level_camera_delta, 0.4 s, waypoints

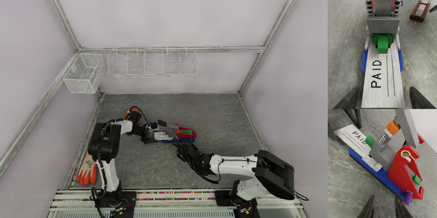R 96 794 379, -23 55 80, 70 -47 53, 30. L -58 839 459, 81 58 3, 4 0 -100, 72. Camera 881, -1 78 63, 100 1 0

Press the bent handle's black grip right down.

R500499500501499499501 L454477495500500500501
